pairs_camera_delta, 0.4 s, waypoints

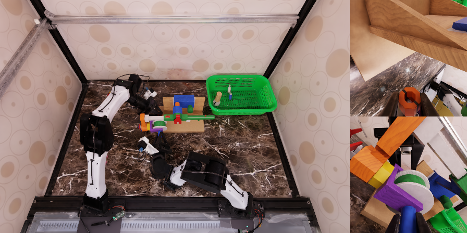R -71 91 873, -1 -87 50, 71 -36 -61, 18. L -85 -15 928, 73 46 50, 67 -37 -64, 25. Camera 912, 0 -53 -85

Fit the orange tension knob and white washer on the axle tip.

R: position x=-1 y=+0 z=-1 rotation rx=+0.0 ry=+0.1 rz=-0.2 grip=-6 | L: position x=-9 y=-1 z=+19 rotation rx=+1.7 ry=-3.3 rz=-0.2 grip=-25
